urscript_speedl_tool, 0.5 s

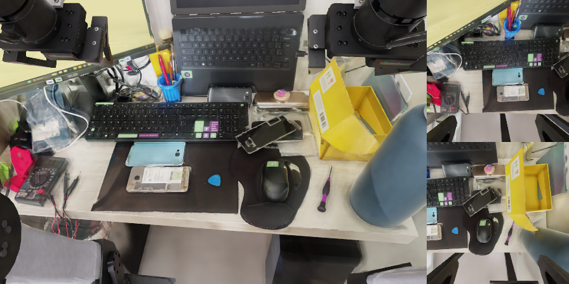R 180 246 341, 3 89 46, 99 2 -10, 92. L -225 243 383, 4 88 48, 100 0 -9, 92. Camera 561, -4 77 64, 100 5 0

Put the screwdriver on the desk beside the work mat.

speedl(in_tool([-0.048, 0.012, 0.070, -0.12, 0.08, 0.12]), a=5) # right
rq_move(173) # right
speedl(in_tool([-0.040, 0.055, 0.061, -0.06, -0.11, 0.15]), a=5) # left
rq_move(112) # left
